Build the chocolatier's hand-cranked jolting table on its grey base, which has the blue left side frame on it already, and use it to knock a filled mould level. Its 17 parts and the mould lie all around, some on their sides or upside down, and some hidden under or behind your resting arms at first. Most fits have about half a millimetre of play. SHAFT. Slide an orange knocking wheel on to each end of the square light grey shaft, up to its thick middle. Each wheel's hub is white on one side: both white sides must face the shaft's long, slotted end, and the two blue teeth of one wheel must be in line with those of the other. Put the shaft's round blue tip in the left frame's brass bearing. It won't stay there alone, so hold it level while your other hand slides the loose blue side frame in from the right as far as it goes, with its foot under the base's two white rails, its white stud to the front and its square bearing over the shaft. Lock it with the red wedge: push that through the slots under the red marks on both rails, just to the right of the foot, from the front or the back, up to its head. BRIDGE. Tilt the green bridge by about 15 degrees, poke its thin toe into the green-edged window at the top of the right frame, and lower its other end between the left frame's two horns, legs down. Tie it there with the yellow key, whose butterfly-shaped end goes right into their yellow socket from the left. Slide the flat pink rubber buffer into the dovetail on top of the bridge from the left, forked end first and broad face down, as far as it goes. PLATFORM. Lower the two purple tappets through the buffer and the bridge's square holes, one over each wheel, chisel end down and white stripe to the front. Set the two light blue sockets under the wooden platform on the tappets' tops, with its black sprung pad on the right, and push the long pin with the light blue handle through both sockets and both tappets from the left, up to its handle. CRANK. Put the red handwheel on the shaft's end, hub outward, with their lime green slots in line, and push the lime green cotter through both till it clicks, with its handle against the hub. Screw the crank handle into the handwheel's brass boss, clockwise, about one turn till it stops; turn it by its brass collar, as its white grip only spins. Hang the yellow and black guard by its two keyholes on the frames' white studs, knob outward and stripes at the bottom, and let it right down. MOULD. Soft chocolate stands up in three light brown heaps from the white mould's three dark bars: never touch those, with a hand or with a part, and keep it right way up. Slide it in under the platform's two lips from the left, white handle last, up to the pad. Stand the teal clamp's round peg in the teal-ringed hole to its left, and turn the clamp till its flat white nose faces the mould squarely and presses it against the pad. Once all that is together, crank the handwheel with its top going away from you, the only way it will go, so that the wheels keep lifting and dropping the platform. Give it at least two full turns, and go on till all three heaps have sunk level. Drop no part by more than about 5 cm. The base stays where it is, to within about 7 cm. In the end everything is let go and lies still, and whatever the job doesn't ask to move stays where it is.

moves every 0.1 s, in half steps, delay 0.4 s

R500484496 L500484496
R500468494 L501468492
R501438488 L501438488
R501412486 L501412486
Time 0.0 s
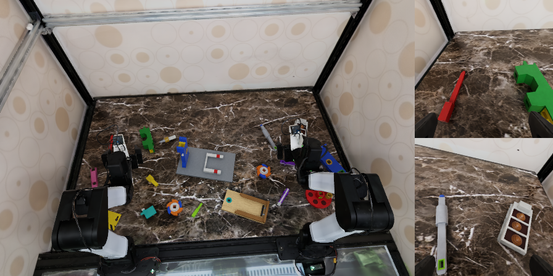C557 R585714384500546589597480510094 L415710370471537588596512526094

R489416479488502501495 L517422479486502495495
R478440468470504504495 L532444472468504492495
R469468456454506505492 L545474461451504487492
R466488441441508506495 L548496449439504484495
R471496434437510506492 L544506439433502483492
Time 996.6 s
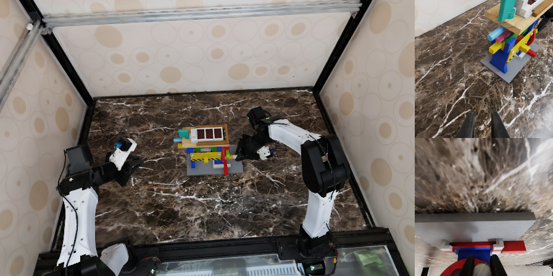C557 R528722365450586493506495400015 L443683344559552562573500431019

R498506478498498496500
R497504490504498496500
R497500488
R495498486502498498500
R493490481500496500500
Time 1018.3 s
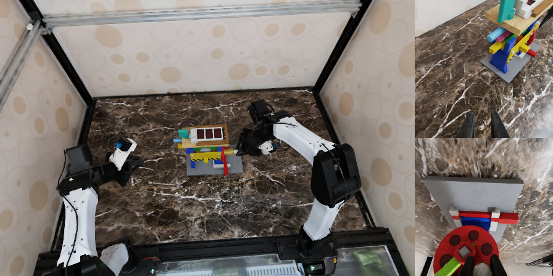C557 R528709365454589500505503400015 L443683344559552562573500431019

R487466569525502512500
R486464585531502512500
R487462599539504515500
R489470593535504512500
R491482574527502510500
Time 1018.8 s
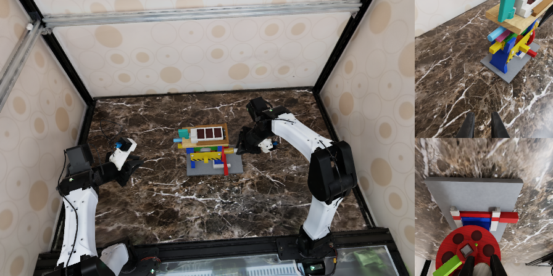C557 R528709366455589498506500400015 L443683344559552562573500431019

R493484574526504508500
R495488574524504508500
R495492574524504508500
R497498568520504505500
R500502562518504503500
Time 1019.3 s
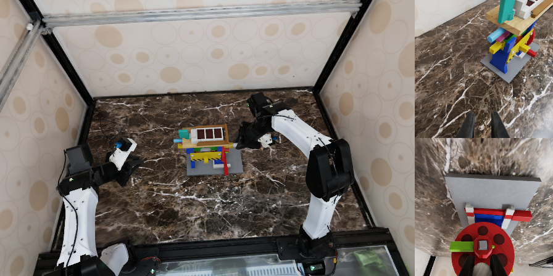C557 R527707371455589501506505400015 L443683344559552562573500431019

R502506556516504503500
R501508546512504503500
R501512540508502503500
R500512534506502502500
R498510528504502504500
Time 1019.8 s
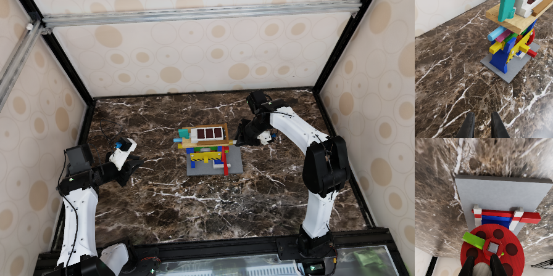C557 R527708375455589502506505400015 L443683344559552562573500431019

R498510524506502504500
R497508520504500506500
R495508514502500506500
R495508514502500506500
R497506514502500506500
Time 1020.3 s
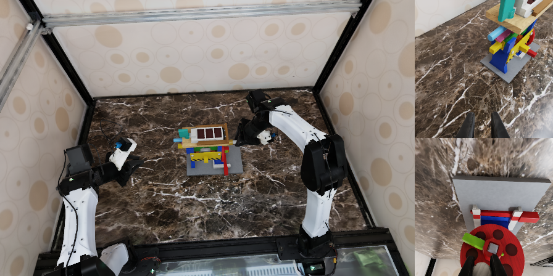C557 R527708375455589499506502400015 L443683344559552562573500431019

R499506516
R499506518504500504500
R497506516504500504500
R499506518504500504500
R497506516506500504500
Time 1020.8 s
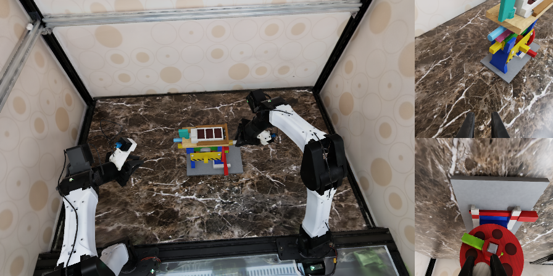C557 R527708374454589498506501400015 L443683344559552562573500431019

R497506516506500502500
R497504514506500502500
R497504514506502500500
R501500520512504501500
R502494524518506499500
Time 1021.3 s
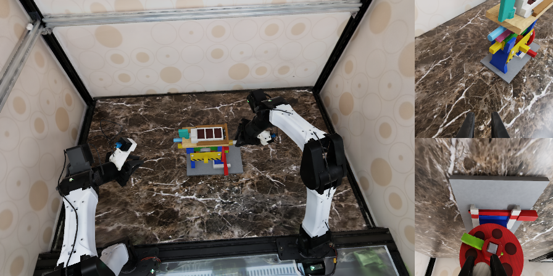C557 R527708375453588497506500400015 L443683344559552562573500431019

R506490530518506499500
R509486539520508497500
R510488531514506497500
R506494524510504497500
R505496518506504498500
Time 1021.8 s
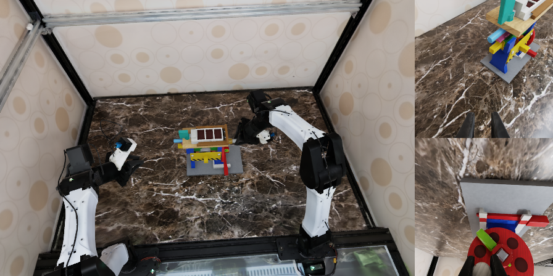C557 R527711378452588502506505400015 L443683344559552562573500431019

R503498512502502498500
R507506517502504494500
R512516525503504492500
R513522519501504492500
R513522513499504492500
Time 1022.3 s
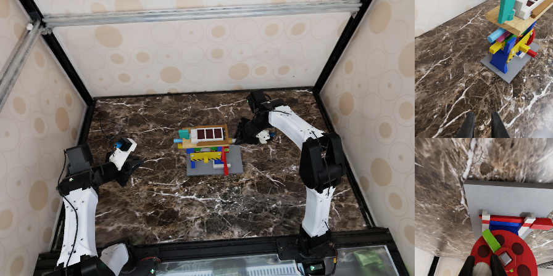C557 R527711379453588502506506400015 L443683344559552562573500431019

R514518505497504492500
R514518499495504492500
R514524495495502492500
R515528493493502491500
R515526487491502491500
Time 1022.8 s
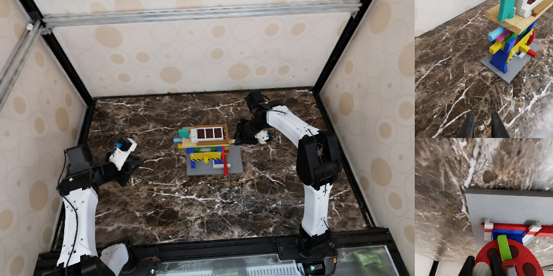C557 R527715380454589501506504400015 L443683344559552562573500431019

R515522483491502491500
R516522479490502493500
R514524477490502493500
R512522477490502495500
R510518477492500495500
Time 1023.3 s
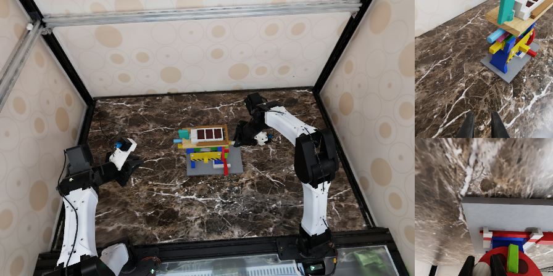C557 R527718380454589498506501400015 L443683344559552562573500431019

R515530463484500493500
R520544449479500488500
R520546443477500488500
R520544441477500488500
R520538441477500488500
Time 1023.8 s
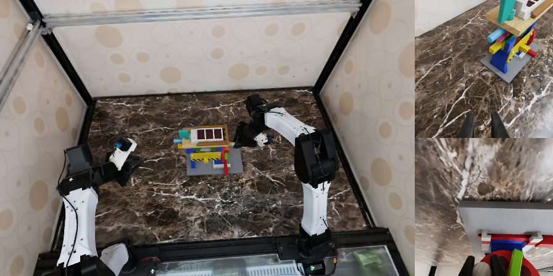C557 R527720379454589498506501400015 L443683344559552562573500431019

R518534441479500488500
R518532437479500488500
R521536431477500486500
R519536425475498486500
R520538419473498486500
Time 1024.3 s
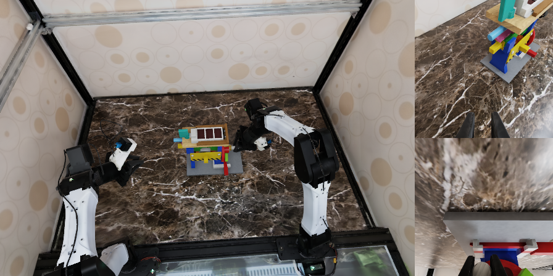C557 R527723377452588496506499400015 L443683344559552562573500431019

R517532425475498488500
R515528429477498488500
R512522439481500491500
R510518445483500491500
R509516451485500491500
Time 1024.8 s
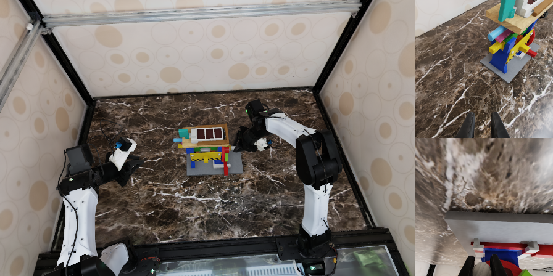C557 R527723377451587500506503400015 L443683344559552562573500431019

R509516451483500491500
R507512456487500491500
R507510462488500493500
R506508466490500493500
R504506470492502493500
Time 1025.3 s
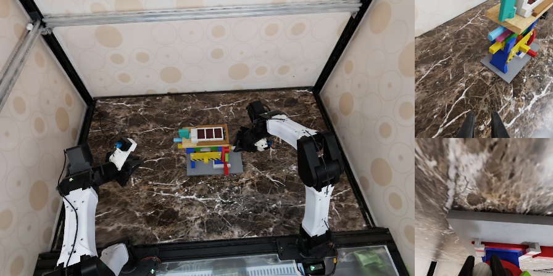C557 R527723377450587502506505400015 L443683344559552562573500431019

R504506474494502494500
R504506474492502493500
R504506472492502493500
R504506472492502493500
R504506472492502493500
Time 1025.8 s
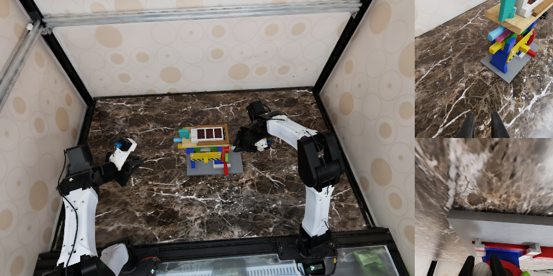C557 R527723377450586503506506400015 L443683344559552562573500431019

R504506472492502493500
R504506472490502493500
R504506472490502493500
R504506472490502493500
R508510467483500489500
R513514461473500486500
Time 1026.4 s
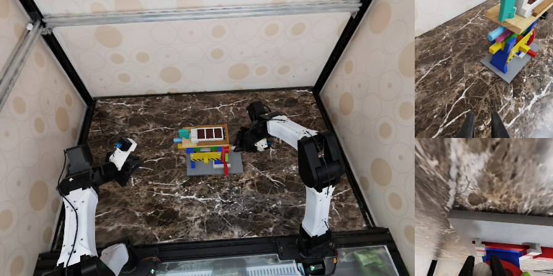C557 R527723377450586502506506400015 L443683344559552562573500431019

R516526439465498484500
R522538417457498481500
R520538415463498483500
R518536413465498486500
R513526429475498488500
R508516442485500491500
R512524421475498490500
R513530397465496488500
R512530389461496487500
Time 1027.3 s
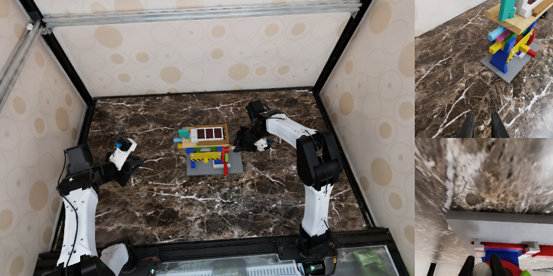C557 R527723377450587501506504400015 L443683344559552562573500431019

R513528379459494487500
R511524376459494487500
R508514382461494489500
R506500410472494492500
R504498410474494494500
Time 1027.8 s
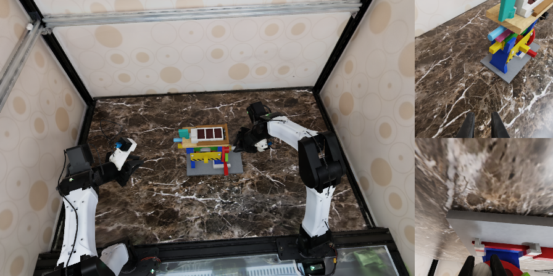C557 R527725374450586501505504400015 L443683344559552562573500431019

R502492410476494494500
R500486410476494494500
R499480422480494497500
R497474428484494499500
R498472436486494499500
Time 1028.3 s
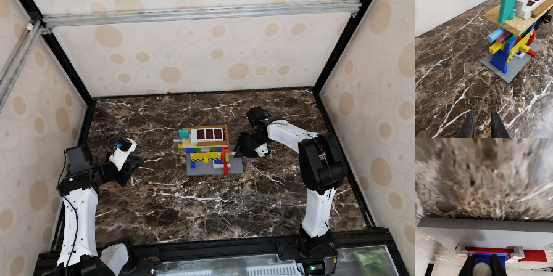C557 R527725370450586499505502400015 L443683344559552562573500431019

R498468444490496499500
R494460437488494501500
R491452429486494505500
R489446433488494505500
R486440437489494507500
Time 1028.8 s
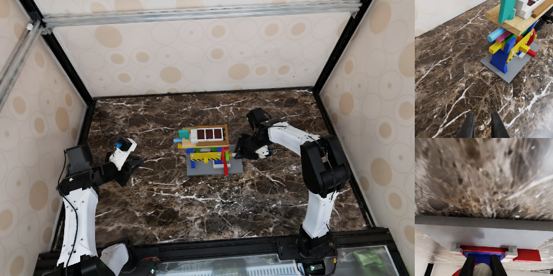C557 R527725370451587502505504400015 L443683344559552562573500431019

R486436447493494510500
R485432459497494510500
R485424463497494512500
R484418465499496512500
R482412473503496512500
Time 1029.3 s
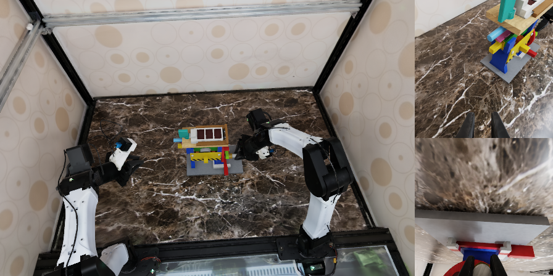C557 R528723368452587502505505400015 L443683344559552562573500431019

R481416489507498513500
R484422497509498511500
R486422499509500509500
R490426497508500507500
R492432495506500504500
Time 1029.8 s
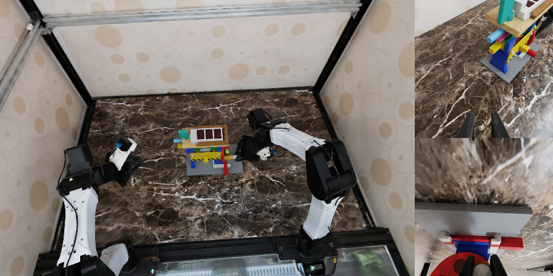C557 R528721365452588500506503400015 L443683344559552562573500431019

R494434494506500504500
R497440490504500504500
R499442486502500502500
R501446484500500502500
R501446484
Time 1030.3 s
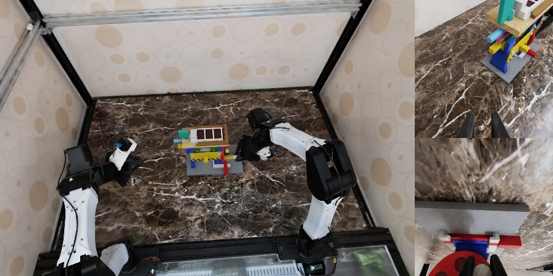C557 R528720364453588499506502400015 L443683344559552562573500431019

R501446486
R501446486
R501446486
R501446486
R501446486
R501448486
R501454490
R500476496
R502506494
R503522490492500497500
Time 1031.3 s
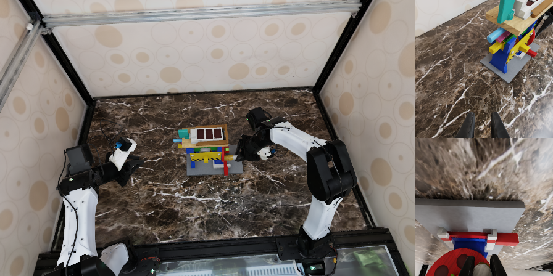C557 R528717363453588498506502400015 L443683344559552562573500431019

R503522490492500497500
R501520492492500497500
R501520492492500497500
R501520492494500498500
R501518492494500498500
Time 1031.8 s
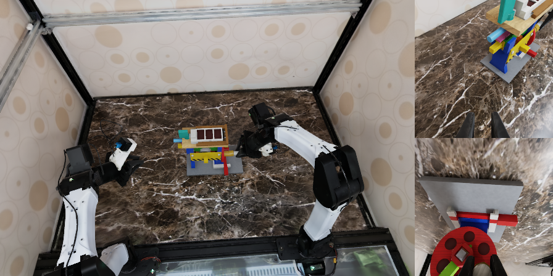C557 R528711364451587503506506400015 L443683344559552562573500431019

R502514494
R502512494
R502510496
R500506498
R502504498
hold
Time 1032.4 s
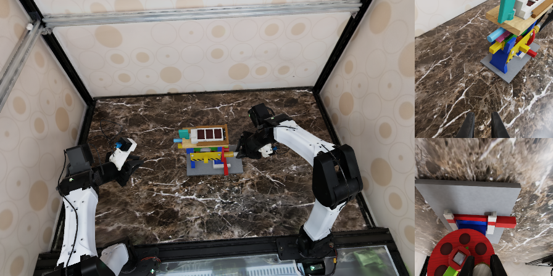C557 R528712363452588501505504400015 L443683344559552562573500431019

hold
hold
hold
R500500500500500500524
R500500500500500500524
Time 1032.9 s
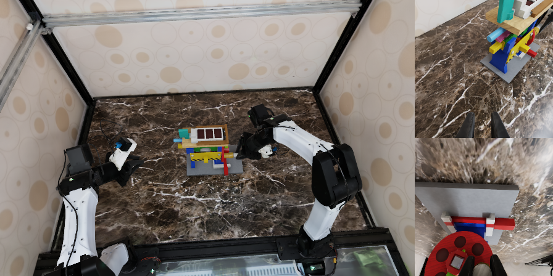C557 R528713363452588500505503400015 L443683344559552562573500431019

R500500500500500500514
hold
hold
hold
R506492502
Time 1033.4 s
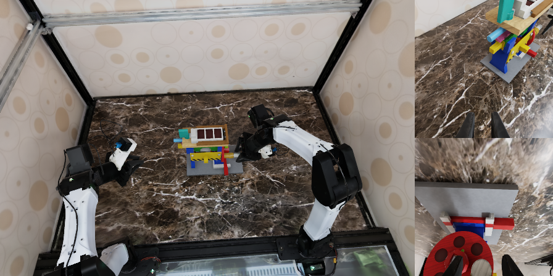C557 R527713363451587500505503400038 L443683344559552562573500431019

R510486503
R520466501
R528446502
R534426506
R537414509508500503500
R532420504508498503500
R526432498508498503500
R516450497506498502500
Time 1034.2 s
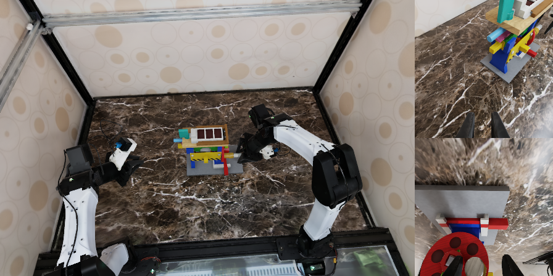C557 R530711362453588497505499400039 L443683344559552562573500431019

R512462499506498502500
R508464505508498503500
R505466508510500503500
R505466508510500503500
R505466510510500503500
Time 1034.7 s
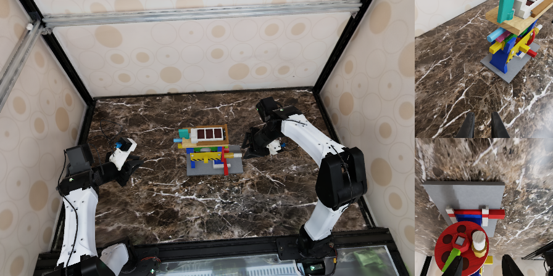C557 R534704361453588496506499400039 L443683344559552562573500431019

R505470508510500503500
R504478506508500503500
R502492500
hold
R500504500
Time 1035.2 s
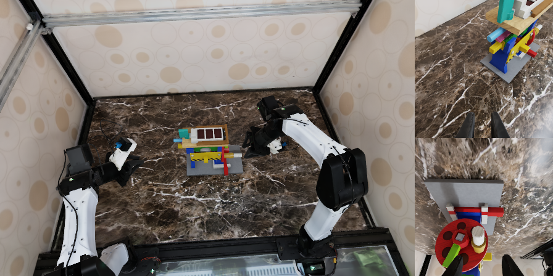C557 R534701362452588499506502400039 L443683344559552562573500431019

R500504500
R500504500
R500504500
R500504500
R500504500
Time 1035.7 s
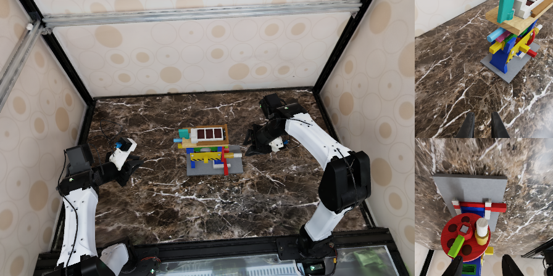C557 R534699362452588500506504400039 L443683344559552562573500431019

R500504500
R500504500
R500504500
R500504500
R500504500
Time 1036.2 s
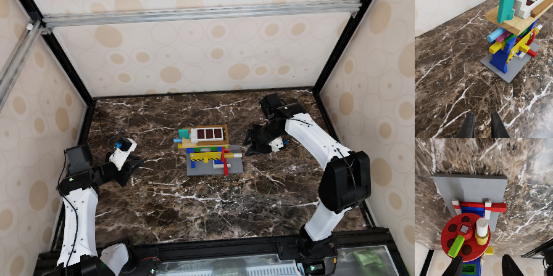C557 R534699362452588500506504400039 L443683344559552562573500431019

R500504500
R500504500
hold
R500504500
hold
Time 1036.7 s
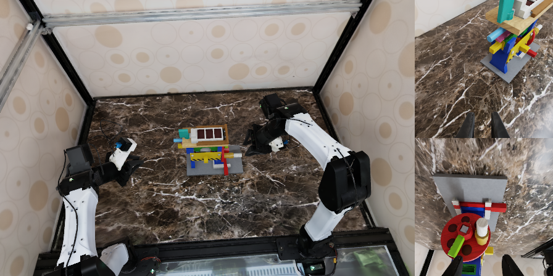C557 R534699362452588500506504400039 L443683344559552562573500431019

done
